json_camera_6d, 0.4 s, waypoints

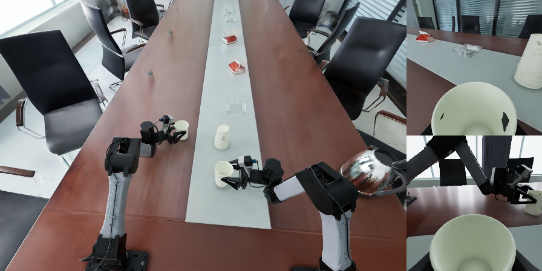R 90 150 807, -99 -13 11, 17 -72 67, 70. L -117 -36 1027, 86 -34 38, 51 65 -56, 67. Camera 810, 2 -66 -75
{"right": {"position": [0.090, 0.150, 0.807], "rotation": [0.012, -0.677, -0.736, 0.169, -0.724, 0.669], "gripper": 0.070}, "left": {"position": [-0.117, -0.036, 1.027], "rotation": [0.058, -0.676, -0.735, 0.510, 0.652, -0.560], "gripper": 0.067}}

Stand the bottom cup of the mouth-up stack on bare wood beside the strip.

{"right": {"position": [0.090, 0.150, 0.807], "rotation": [0.012, -0.677, -0.736, 0.169, -0.724, 0.669], "gripper": 0.068}, "left": {"position": [-0.118, -0.037, 1.027], "rotation": [0.053, -0.682, -0.729, 0.512, 0.646, -0.567], "gripper": 0.094}}
